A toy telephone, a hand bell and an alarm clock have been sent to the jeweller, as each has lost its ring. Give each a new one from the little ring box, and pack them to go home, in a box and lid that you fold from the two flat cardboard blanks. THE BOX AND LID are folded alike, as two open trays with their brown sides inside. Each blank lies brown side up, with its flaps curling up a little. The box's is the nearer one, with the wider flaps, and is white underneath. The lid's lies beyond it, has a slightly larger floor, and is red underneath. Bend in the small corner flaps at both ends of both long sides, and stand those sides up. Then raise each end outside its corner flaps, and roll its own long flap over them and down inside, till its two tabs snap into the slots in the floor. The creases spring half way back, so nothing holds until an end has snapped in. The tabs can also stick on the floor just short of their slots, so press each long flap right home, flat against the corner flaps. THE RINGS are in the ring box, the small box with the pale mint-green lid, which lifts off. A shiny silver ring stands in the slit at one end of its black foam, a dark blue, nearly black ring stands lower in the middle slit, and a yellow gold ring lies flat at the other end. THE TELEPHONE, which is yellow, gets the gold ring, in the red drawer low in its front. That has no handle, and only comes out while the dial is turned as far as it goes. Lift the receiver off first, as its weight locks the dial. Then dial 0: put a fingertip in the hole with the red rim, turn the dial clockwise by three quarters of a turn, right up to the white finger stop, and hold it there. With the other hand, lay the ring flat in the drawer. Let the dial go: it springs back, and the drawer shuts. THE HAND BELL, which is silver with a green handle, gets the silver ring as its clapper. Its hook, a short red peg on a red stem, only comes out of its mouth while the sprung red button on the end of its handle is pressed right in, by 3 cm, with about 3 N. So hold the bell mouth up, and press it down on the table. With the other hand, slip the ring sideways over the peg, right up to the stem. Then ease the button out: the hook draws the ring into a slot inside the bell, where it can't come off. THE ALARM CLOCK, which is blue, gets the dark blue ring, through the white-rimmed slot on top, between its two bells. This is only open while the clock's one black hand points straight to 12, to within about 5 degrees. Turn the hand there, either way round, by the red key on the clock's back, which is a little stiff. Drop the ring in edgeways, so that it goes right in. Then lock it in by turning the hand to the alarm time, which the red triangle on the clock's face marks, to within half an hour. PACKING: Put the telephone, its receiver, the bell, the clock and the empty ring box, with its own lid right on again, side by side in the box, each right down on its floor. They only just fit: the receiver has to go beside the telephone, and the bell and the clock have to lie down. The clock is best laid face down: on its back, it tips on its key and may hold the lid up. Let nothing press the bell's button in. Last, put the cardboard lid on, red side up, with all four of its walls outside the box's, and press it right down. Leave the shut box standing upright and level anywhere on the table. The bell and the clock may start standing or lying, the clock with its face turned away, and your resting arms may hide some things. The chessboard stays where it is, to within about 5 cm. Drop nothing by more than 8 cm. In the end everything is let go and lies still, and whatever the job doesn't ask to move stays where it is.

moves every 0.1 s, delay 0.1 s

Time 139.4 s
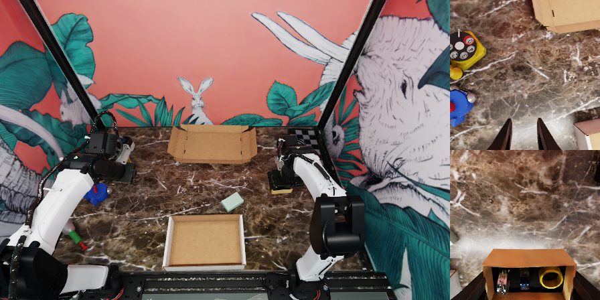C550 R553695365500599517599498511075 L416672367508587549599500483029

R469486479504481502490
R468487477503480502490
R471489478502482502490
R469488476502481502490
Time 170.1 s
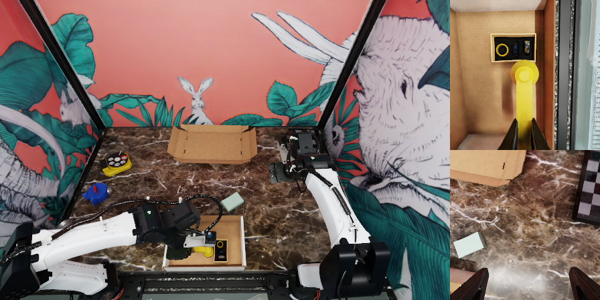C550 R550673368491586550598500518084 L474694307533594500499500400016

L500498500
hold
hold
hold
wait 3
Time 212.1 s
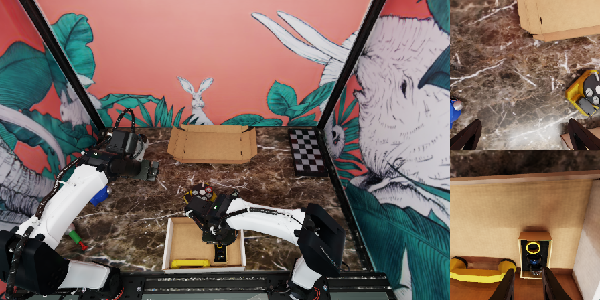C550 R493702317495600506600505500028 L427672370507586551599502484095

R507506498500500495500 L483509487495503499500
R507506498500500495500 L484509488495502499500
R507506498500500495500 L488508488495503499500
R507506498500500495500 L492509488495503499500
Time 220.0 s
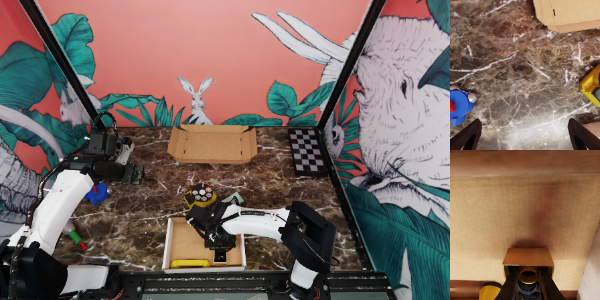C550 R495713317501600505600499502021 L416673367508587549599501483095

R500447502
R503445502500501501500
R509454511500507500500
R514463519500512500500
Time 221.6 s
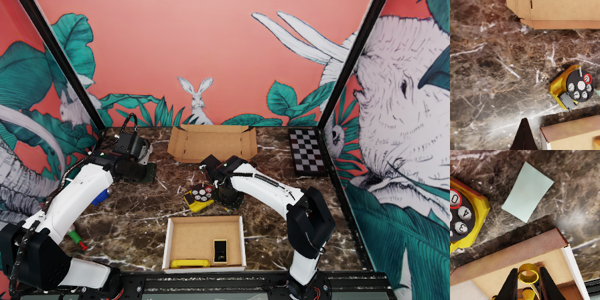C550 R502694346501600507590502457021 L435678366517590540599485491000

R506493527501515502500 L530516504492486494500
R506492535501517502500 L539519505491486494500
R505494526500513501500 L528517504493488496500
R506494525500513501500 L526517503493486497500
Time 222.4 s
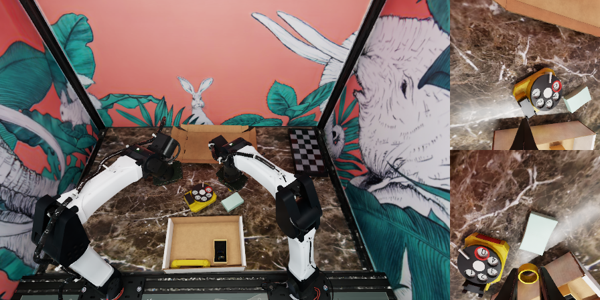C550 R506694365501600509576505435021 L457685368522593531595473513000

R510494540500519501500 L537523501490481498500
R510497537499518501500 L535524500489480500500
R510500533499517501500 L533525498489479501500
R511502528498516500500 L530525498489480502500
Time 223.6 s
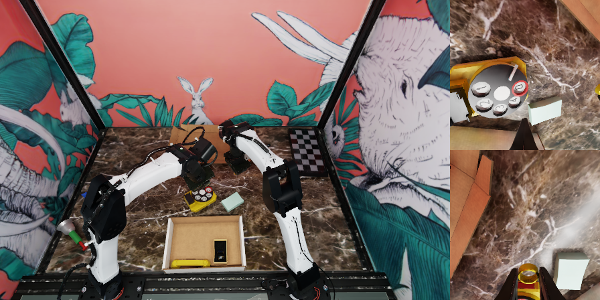C550 R512700387504600506554503416021 L481695368521595521584471546000

R499511501498503500500 L501520500498496504500
R500512501498503499500 L501519500498496504500
R499508501 L500519500498497504500
R500505501 L499518499498498505500
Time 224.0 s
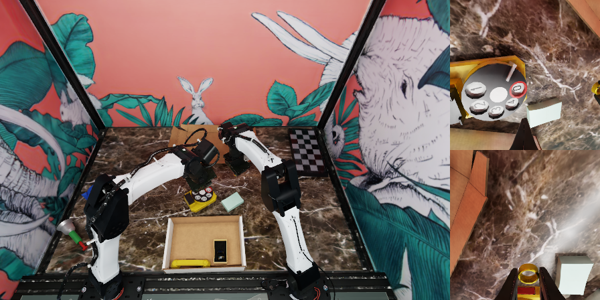C550 R512703387505600504554501416021 L483697369521596521583471548000

R500503500 L498515499498498505500
R500503499 L497514498499498505500
R501503499 L497514498499498505500
R501503499 L496515498498499505500
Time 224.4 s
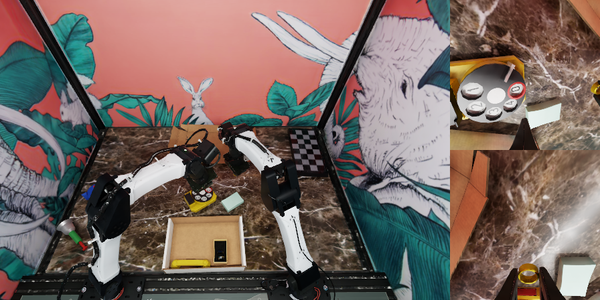C550 R511704388504600505553502415021 L483698369521596521582471549000

R501502499 L495515498498499505500
R500502499 L495515498498499505500
R501502499 L495515498498499505500
R500502499 L495515498498499505500
R501502499 L495515498498499505500
R501502499 L495514498498499505500
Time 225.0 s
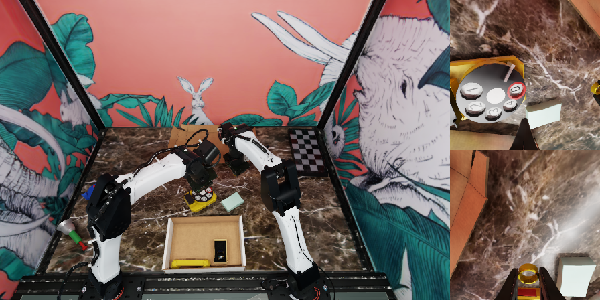C550 R511704388504600505553502415021 L483698369521596521583472549000

R501502499 L496510498499499504500
R500502499 L497506497
R500502499 L498503497
R501502499 L498503497
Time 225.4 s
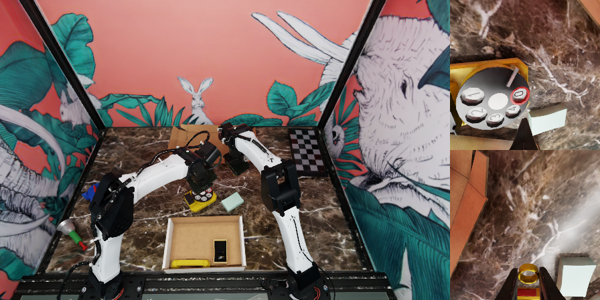C550 R511704388504600505553502415021 L483701369518596520583474549000

R501502499 L497503497
R501502499 L497503497
R500502499 L497503497
R500502499 L497503497
L497503497
L498503497
L498502497
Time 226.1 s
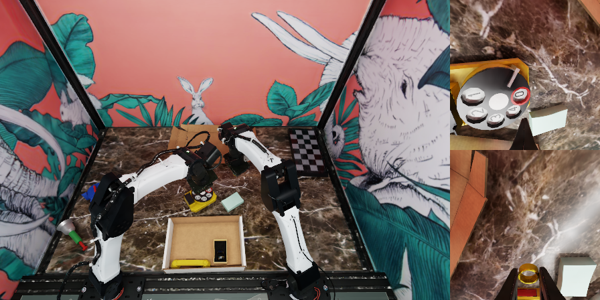C550 R512704388505600505553502415021 L483701369517596520583475550000

L499501498
L499501498
L499501499
L499501498
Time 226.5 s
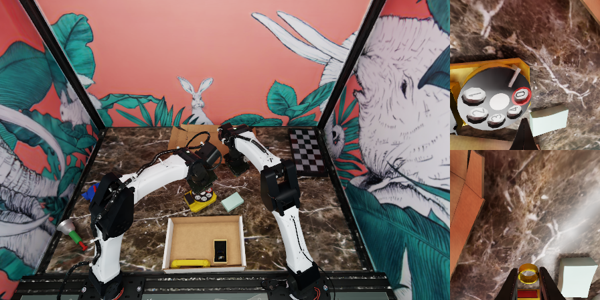C550 R512705387505600504552501414021 L483701369517596520583475550000

L499501498
L499501498
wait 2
L499505502499499500500
L498509505500498500500
L498511506500497500500
L498511506
L498510507
L498509509500497499500
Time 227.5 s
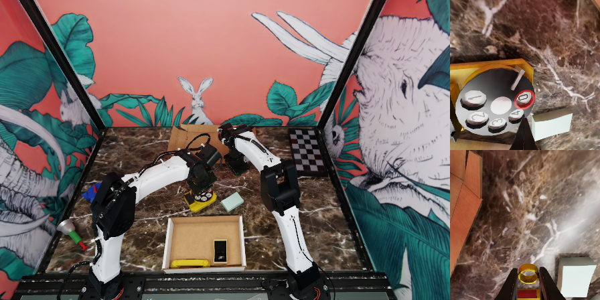C550 R512705387505600504551500414021 L482704369516597520583476551000

L498510509500497499500
L498511509500497500500
L497511509500497500500
L497508508
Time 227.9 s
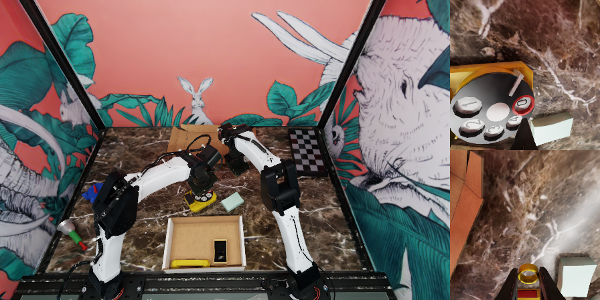C550 R512705387505600504551501414021 L483705369516597520582476552000

L497505507
L497503506
L497503505
L497503504
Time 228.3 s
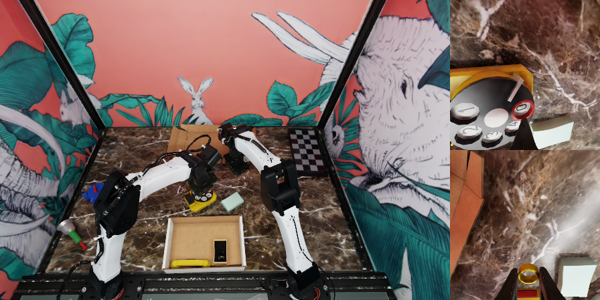C550 R512704387505600504551501414021 L483707370516597520581475553000

L498502503
L499501501
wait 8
L500504500
L500506500
L499509500
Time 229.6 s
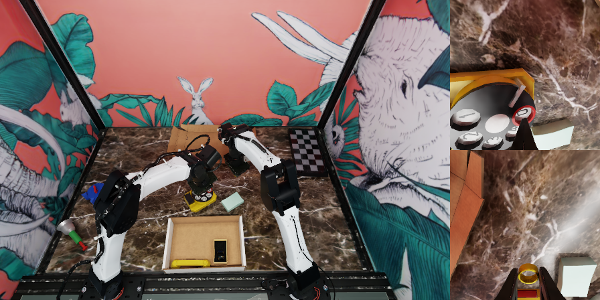C550 R512704387505600504551501414021 L482708371516597520581475554000

L499509500
L500505501
L500502500
hold
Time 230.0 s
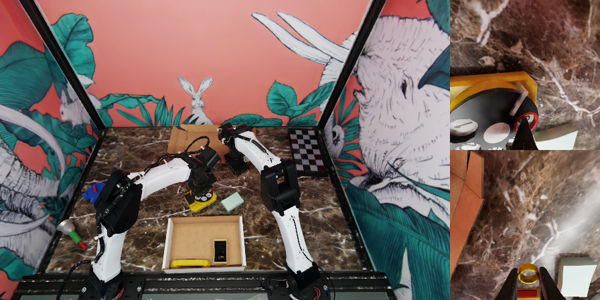C550 R512704387505600504551501414021 L482710371516596521581475554000

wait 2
L499501499
hold
L502500494501500499500
L504500489502500497500
L504499485503500495500
L502498481502500495500
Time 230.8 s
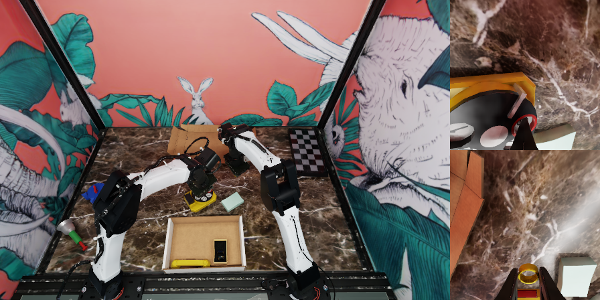C550 R512704387505600504551501414021 L482710372519595524579471554000

L500498476501501496500
L498497473500501496500
L494497472500501497500
L491498472499501497500
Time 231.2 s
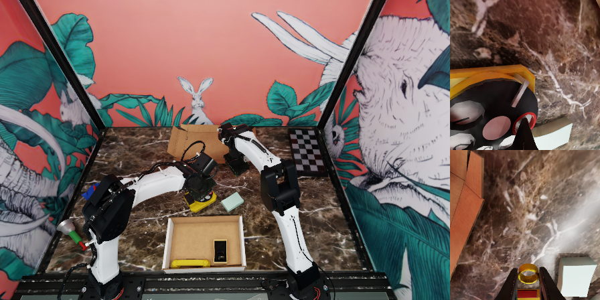C550 R512704387505600504551501414021 L483710369525592529577463552000

L488498476499501497500
L485498479500501497500
L482499482500501497500
L481499484500501498500
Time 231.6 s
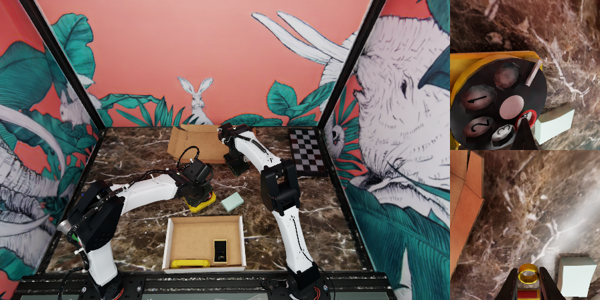C550 R512704387505600504551501414021 L482709364530590532575457550000

L480498490500500498500
L479498494501500497500
L479496498502501497500
L480496500502502497500
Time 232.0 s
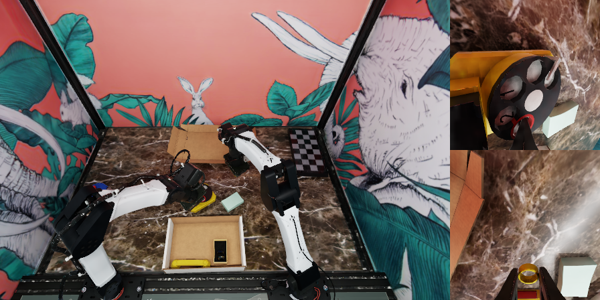C550 R512704387505600504551501414021 L476709361534588534572453550000

L482497503502502497500
L484497504503503497500
L484497507504502497500
L485497508504502497500
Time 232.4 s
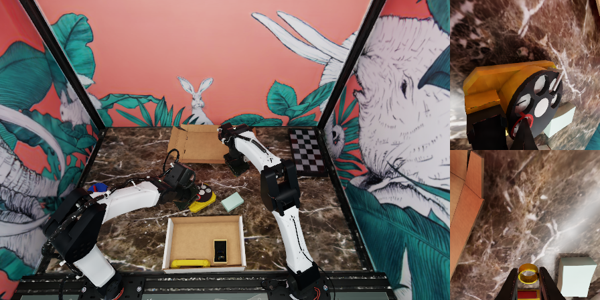C550 R512704387505600504551501414021 L471708363538585536570448549000

L487498509503502497500
L488498510503502497500
L491499511503503497500
L493500513504502497500
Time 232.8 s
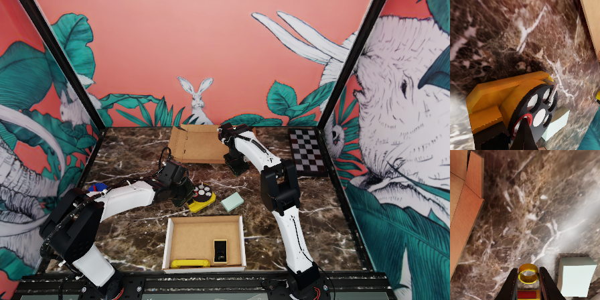C550 R512704387505600504551501414021 L469708366543582538567443547000

L496502514504502497500
L499503516504501497500
L502503516504501497500
L503503516504501497500
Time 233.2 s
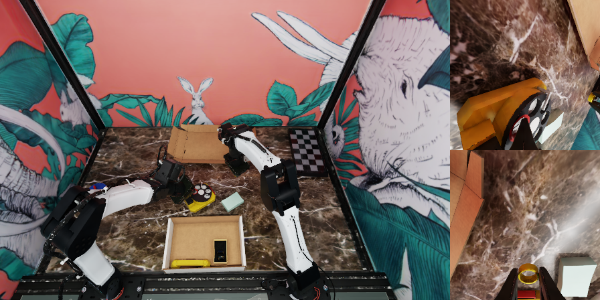C550 R512704387505600504551501414021 L469708370548578540564438545000

L502503513503500499500
L503503511
L503503510
L504503509
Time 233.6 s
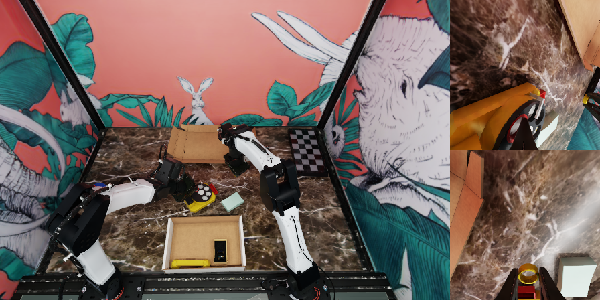C550 R512704387505600504551501414021 L471708373551576541562435543000

L503502508
L504502506
L506503505
L508503505
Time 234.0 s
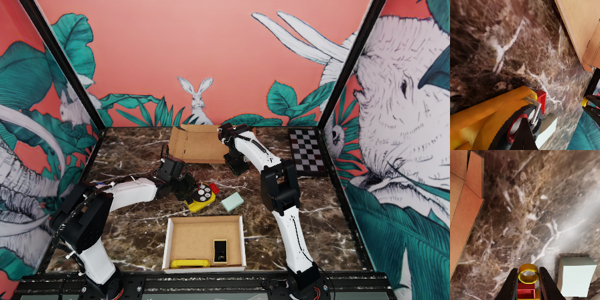C550 R512704387505600504551501414021 L472708374551576541563435543000

L505503505
L503502503
L502502502
L502502502
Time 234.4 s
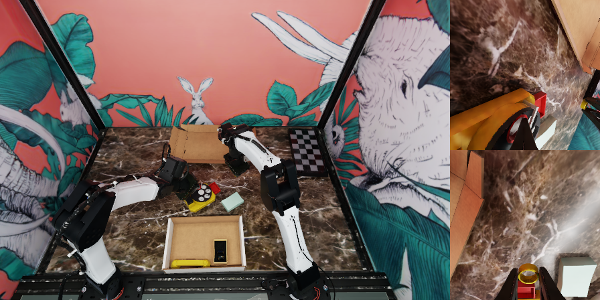C550 R512704387505600504551501414021 L473709375550576542563435543000

L502502502
L502502502
L502502502
L501502501
L501502500
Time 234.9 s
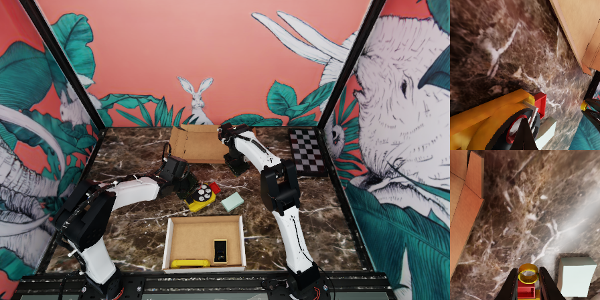C550 R512704387505600504551501414021 L473709376549576543563435543000

L500502499
L500502499
L500502499
L500502499
L500503500
L499504500
L500504500
L499504499
L499504499
L499504499
L499504499
L499504499
L499504499
L499504499
L499504499
L499504499
L499504499
L499504499
L499504500
R487502495499499500500 L499503500
R473504489499498500500 L500501500
R463506485499497500500
R458509480498497500500
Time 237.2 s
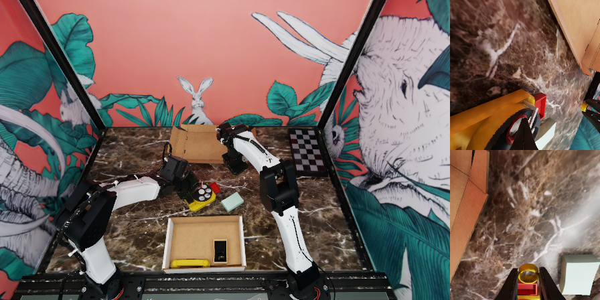C550 R508704387504600505552502415021 L473709376549576543563435543000

R470509484
R477508487498500500500
R481507489
R481507490
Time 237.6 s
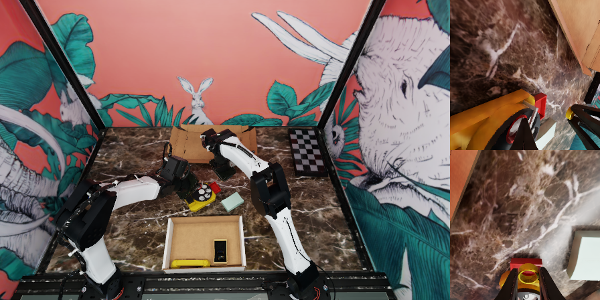C550 R498706382504600505556502417021 L473709376548576543563435543000

R481507490498500500500
R485506490
R490508492
R494509492
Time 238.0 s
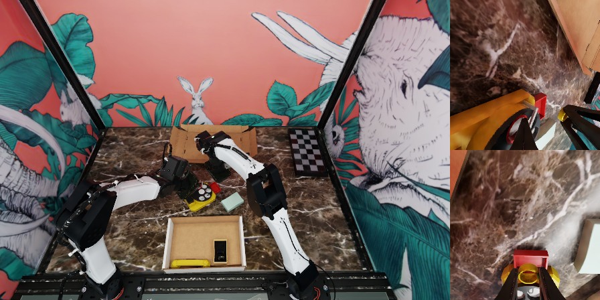C550 R493707381504600505556502417021 L473709376548576543563436543000

R494511493
R493513492
R491515491
R491516491
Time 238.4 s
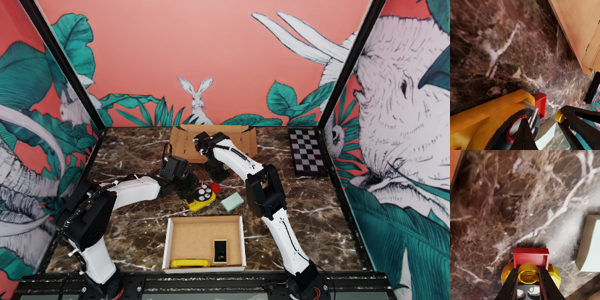C550 R491707380504600505556503417021 L473709376548576543563436543000

R494515492
R497514493
R498512494
R499511494
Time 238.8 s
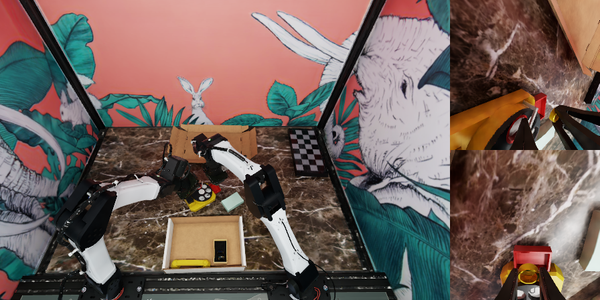C550 R490709379503600506556503417021 L473709376548576543563436543000

R499510495
R499510494
R499510494
R499510494
R499510494
R499510494
R499510494
R499510494
R499508495
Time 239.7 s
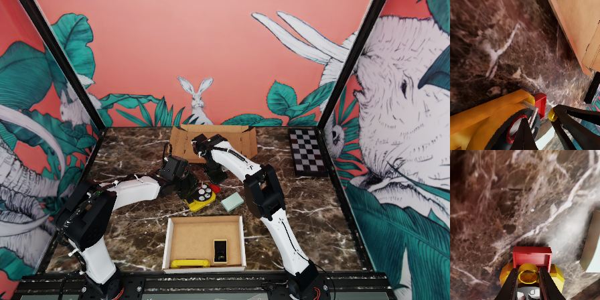C550 R490709379504600505556502417021 L473709376548576543563436543000

R498506496
R498502498
R498500498
R499500498
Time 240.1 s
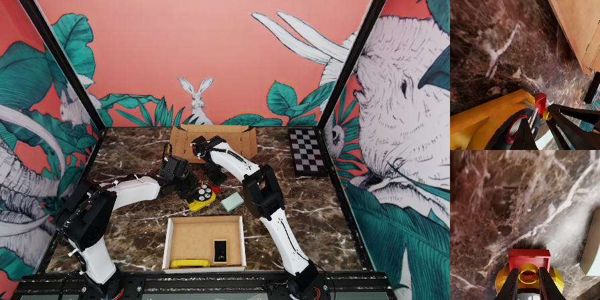C550 R490711378505600504556500417021 L473709376548576543563436543000

R499500498
R499500498
hold
hold
R498499499
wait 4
R499502500
R499505499
R499507499
R499506499
R499503500
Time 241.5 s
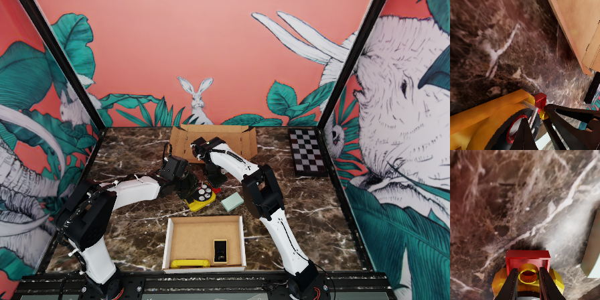C550 R490713378505600503556500417021 L473709376548576543563436543000

hold
hold
hold
hold
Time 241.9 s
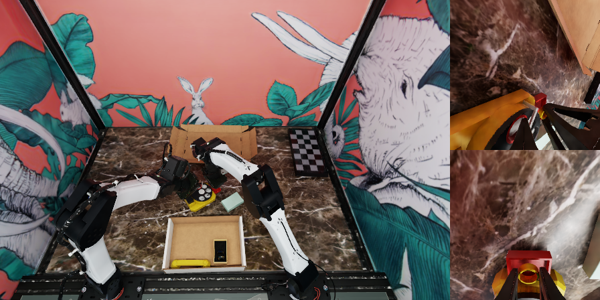C550 R489713378504600503556500417021 L473709376548576543563436543000

R501504500
R501507500
R500508500
R500508501
R499505502
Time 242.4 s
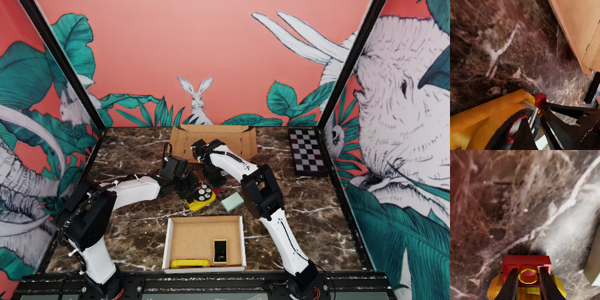C550 R490715377505600503556500417021 L473709376548576543563436543000

R499503502
R500501502
hold
hold
